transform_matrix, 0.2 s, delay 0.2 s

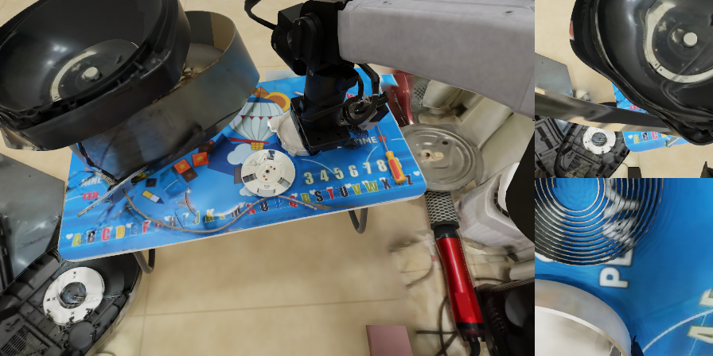R 396 -63 18, 0 -1 -100, -95 -31 1, 5. L 279 353 313, 46 0 -89, 0 -100 1, 92. Camera 105 2 453, 46 3 -89, 3 -100 -2
right matrix: 0.306 -0.952 -0.005 0.396 -0.952 -0.306 -0.009 -0.063 0.007 0.007 -1.000 0.018; gripper: 0.005
left matrix: 0.888 0.003 0.460 0.279 0.006 -1.000 -0.004 0.353 0.460 0.006 -0.888 0.313; gripper: 0.092

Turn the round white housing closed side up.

right matrix: 0.306 -0.952 -0.002 0.398 -0.952 -0.306 -0.008 -0.063 0.007 0.005 -1.000 0.021; gripper: 0.036
left matrix: 0.887 0.002 0.461 0.279 0.005 -1.000 -0.005 0.353 0.461 0.006 -0.887 0.313
